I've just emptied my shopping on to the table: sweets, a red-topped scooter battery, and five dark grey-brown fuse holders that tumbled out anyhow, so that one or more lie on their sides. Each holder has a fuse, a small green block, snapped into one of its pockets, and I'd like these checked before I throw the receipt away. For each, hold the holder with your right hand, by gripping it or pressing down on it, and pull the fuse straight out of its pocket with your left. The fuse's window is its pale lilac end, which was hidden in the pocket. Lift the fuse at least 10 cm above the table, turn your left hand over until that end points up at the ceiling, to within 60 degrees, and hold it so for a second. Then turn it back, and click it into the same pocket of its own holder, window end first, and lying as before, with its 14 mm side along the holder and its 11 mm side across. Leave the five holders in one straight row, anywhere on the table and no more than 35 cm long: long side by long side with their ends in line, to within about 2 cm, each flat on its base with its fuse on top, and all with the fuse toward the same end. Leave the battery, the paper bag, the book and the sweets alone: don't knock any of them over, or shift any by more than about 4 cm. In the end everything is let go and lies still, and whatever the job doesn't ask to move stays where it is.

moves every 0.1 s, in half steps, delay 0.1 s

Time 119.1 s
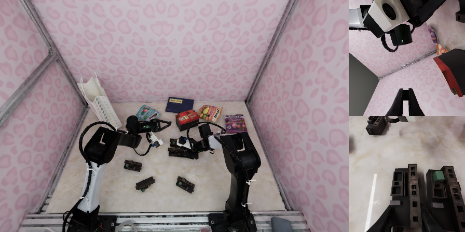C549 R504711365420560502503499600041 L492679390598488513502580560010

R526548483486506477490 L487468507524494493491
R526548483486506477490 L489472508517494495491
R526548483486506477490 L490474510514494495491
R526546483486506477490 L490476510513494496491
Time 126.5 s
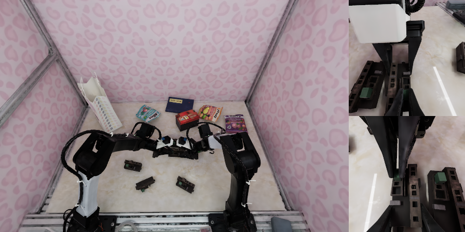C549 R504711364420560502501499600041 L495708365585552490488501401010

R530546485486510477490 L473576484477490531491
R530548485486510477490 L475576483477490531491
R530548485486510477490 L475576483478490529491
R530548485485510476490 L475576483478490529491
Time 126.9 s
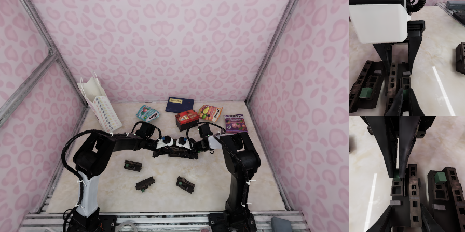C549 R504711364420560502501499600041 L495708365585552490488500401010

R529548483485510476490 L475576483478490529491
R530548485485510476490 L475576483478490529491
R530546485486510477490 L473576484478490529491
R527546482486510477490 L485548490487494518491
R526546478486510477490 L493518496496498507491
R519534485490508481507 L496508499497498503491
R514522492493506487500 L500500500499500501491
R509508497497504491514 L499500499499500501523
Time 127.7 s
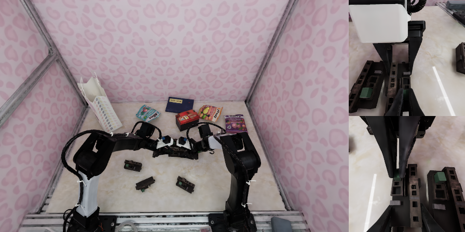C549 R504711364420559502502499600041 L495708365585552490488500401010

R504496501500504494511 L499498499499500501523
R501486501501502496506 L482484490496500504518
R500476506 L465468481494502506500
R500458506 L428448497493486510500
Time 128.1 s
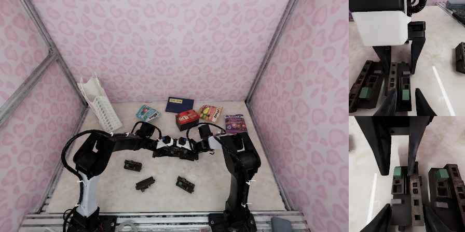C549 R504712364421561502503500600052 L494709364584553488487499401031

R501442507 L396424517494470508500
R507424499496504493500 L369422549501450507500
R511412492489506489500 L359440567503438509500
R523414469476512473500 L389468549500450508500
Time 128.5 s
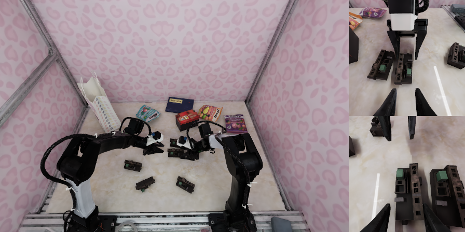C549 R505704362422563500505506600052 L474698370584555507509499400031

R532424447465518458500 L422484531498466507500
R550448402453530429508 L460488516500480506500
R557468364446538404508 L480486508501488504500
R560476344459546389512 L489482508503492503500
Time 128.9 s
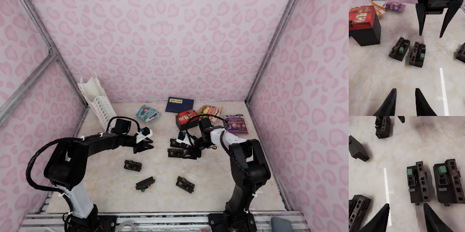C549 R507697352440579493517522596059 L468699372582556513517497402031

R565476345478552382508 L490480510503492503500
R556484362503548397509 L491480508503492503500
R550494376520542411506 L491480508503494503500
R538508410521524441505 L493484507503494503500
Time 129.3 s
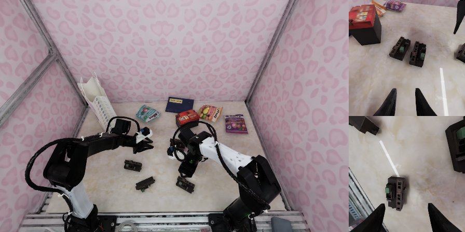C549 R507695327484598491539515591072 L468697372581556514518498402031

R519510445517508466500 L494492506
R514504483516506485500 L494500503
R511494503513504493500 L496502501
R507488510514502497500
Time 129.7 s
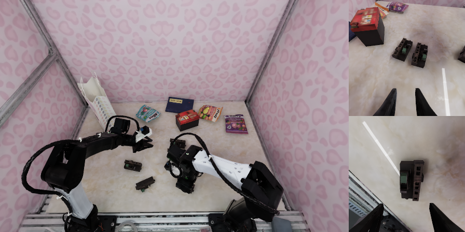C549 R508699318498600494543506590074 L467696373581557516520499402031

R503484511513500499500
R501484510511500500500
R501484510510498502500
R500486508510498502500
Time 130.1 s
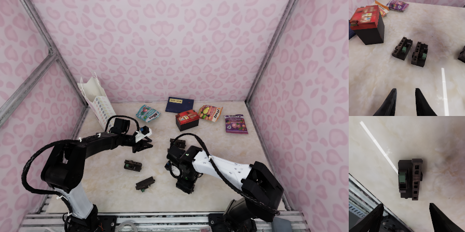C549 R508698319498600496544504590074 L467697372580557516521498402031

R500490506506498500500
R500496503
hold
hold
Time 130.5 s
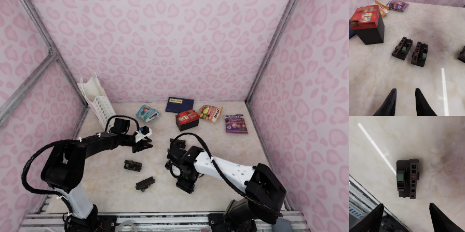C549 R509697320498600499544501590074 L467697372580557516521498402031

hold
hold
hold
hold
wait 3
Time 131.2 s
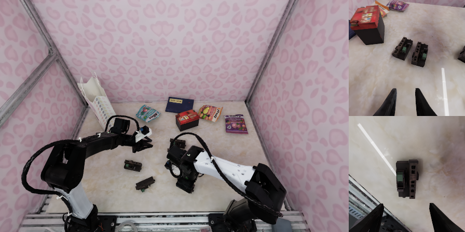C549 R508697320497600500544501590074 L467696373580557516521498402031

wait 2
R490512507503500506500
R481524512504500510500
R483550511504500510500
R490576507501500507500
R499584499497500503500
R500578497497500503500
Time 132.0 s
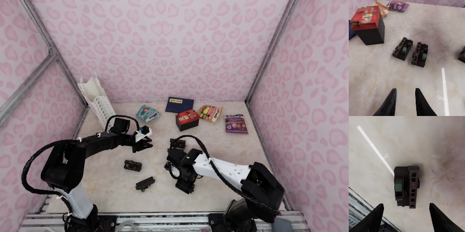C549 R508707320498600500543501590074 L467696373580557516521498402031

R503554497499500501500
R509538494497500500500
R507522496
R507516496
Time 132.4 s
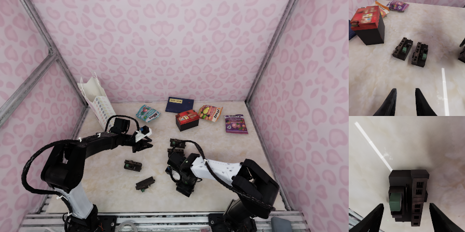C549 R508711320498600500543501590074 L467696373580557516521498402031

R507514496
R506514494
R506514494
R506512494
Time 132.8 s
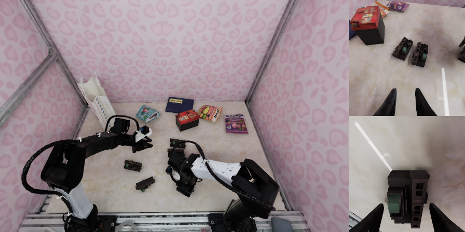C549 R509712319498600499543501590074 L467696373580557516521498402031

R503506497
hold
hold
hold
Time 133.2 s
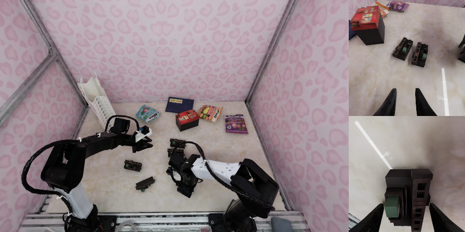C549 R509713319498600499543502590074 L467696373580557516521498402031

hold
hold
R500500500499500499460
R500500500499500499460
R500500500499500499460
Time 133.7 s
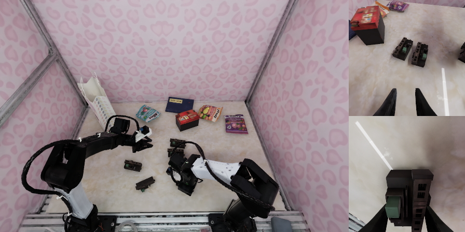C549 R509713319498600498543502590041 L467696373580557516521498402031

R500500500500500500460
R500500500500500500460
R500500500500500500460
hold
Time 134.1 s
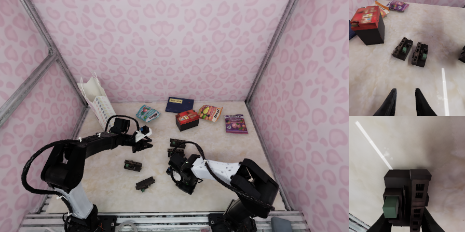C549 R509713319498600498543502590041 L467696373580557516521498402031

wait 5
R513468490496498493490
R527438479490496487490
R517410492494488491490
R500394508501480499490
R481418538506462503490
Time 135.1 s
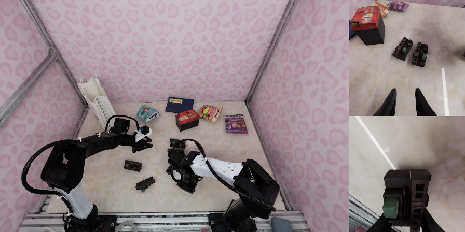C549 R509704319501600496540504592041 L467696373580557516521498402031

R471450559506448503490
R466478574506438500490
R462494584507434499490
R456500587510438502490
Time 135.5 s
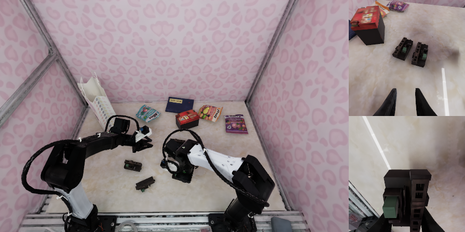C549 R504699329500600496516504599041 L467696373580557516521498402031

R452502588513446504490
R464526566511462506490
R472550546511476506490
R491548520506490500490
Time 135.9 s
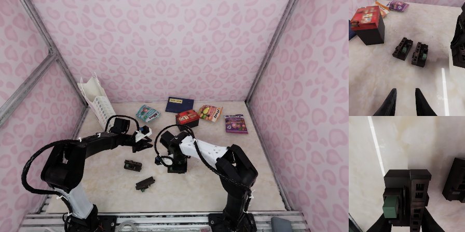C549 R499705338499600498495502600041 L467696373580557516521498402031

R506542500500498497490
R506520500
R504506501
R500500506
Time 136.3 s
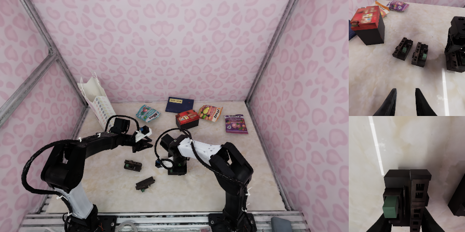C549 R499709337500600497494503600041 L467696373580557516521498402031

R501500504
R503500503
hold
hold
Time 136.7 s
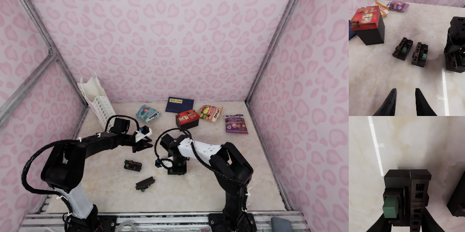C549 R499709338500600497494503600041 L467696373580557516521498402031

R503498503
R501496504
R500496503
R501496501
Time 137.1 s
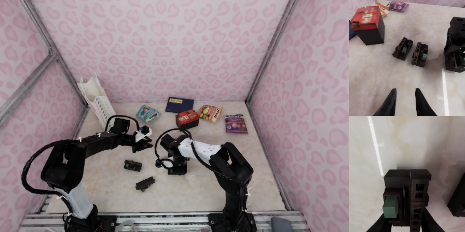C549 R499709338500600497495503600041 L467696373580557516521498402031

R500496500
hold
hold
hold
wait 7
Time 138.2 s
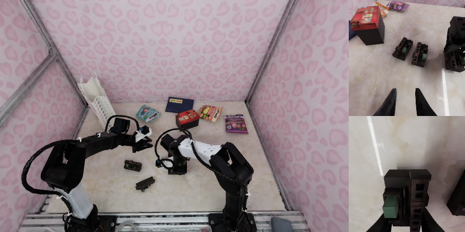C549 R500709338500600498495502600041 L467696373580557516521498402031

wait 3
R497506503
R494512506501500501490
R494518506
R496522504
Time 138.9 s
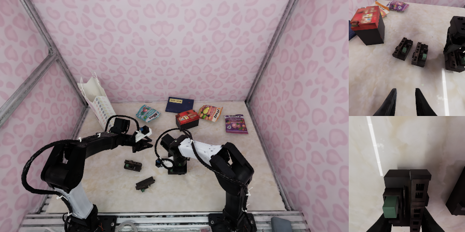C549 R499709338499600499495501600041 L467696373580557516521498402031

R500522500
R503522497497500497490
R501518499497500497514
R500512500497500497512
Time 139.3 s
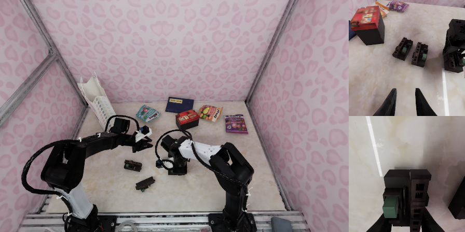C549 R500711338499600499495501600041 L467696373580557516521498402031

R500506500497500497511
R500498500
R486498500494496511500
R469496502493494527500
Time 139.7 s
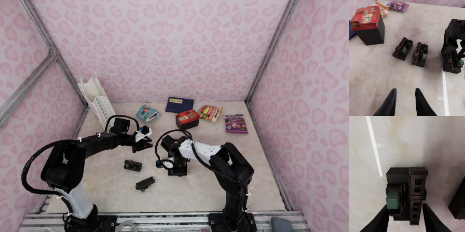C549 R500711338499600499495501600052 L467696373580557516521498402031

R465490504489494549500
R466486505486496566500
R473480504489494578500
R469476508493492585500
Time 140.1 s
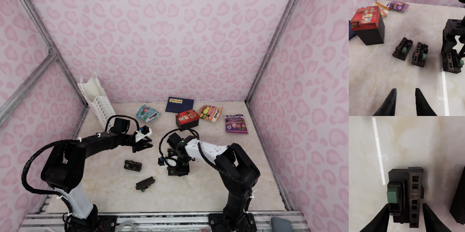C549 R501709339471596493497506600052 L467696373580557516521498402031

R469474508501490588500
R469470511509488589500
R472470511516488588500
R476466512521488585500
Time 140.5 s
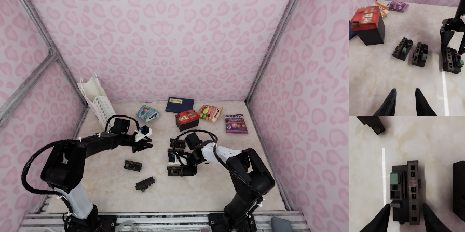C549 R504709338443582493497506600052 L467696373580557516521498402031

R480472511522488571500
R483476511522490557500
R483488511515492538504
R487504507510496524500
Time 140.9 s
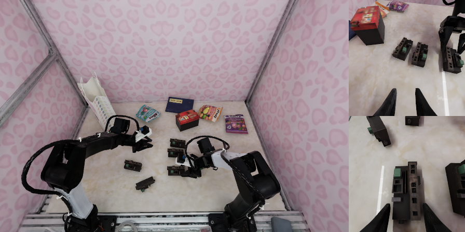C549 R506709338425566498497499600054 L467696373580557516521498402031

R489510503503496514500
R493518496496496507500
R494512494493496507500
R494508497496496507500
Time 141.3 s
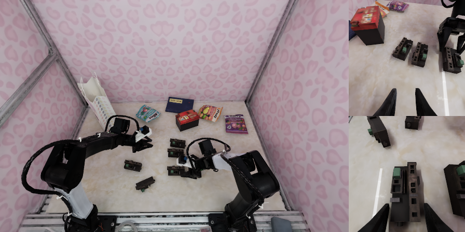C549 R505711338423564499496498600056 L467696373580557516521498402031

R494504497497496508500
R492504497497496508500
R492504497497496508500
R493504496497496508500
R494502497497498506500
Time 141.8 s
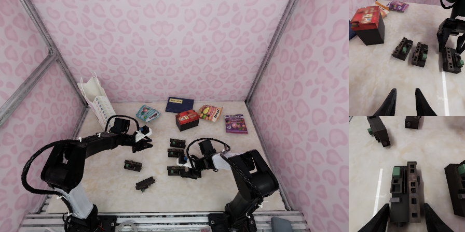C549 R505711338423563498496498600056 L467696373580557516521498402031

R496500499
R496498499
hold
hold
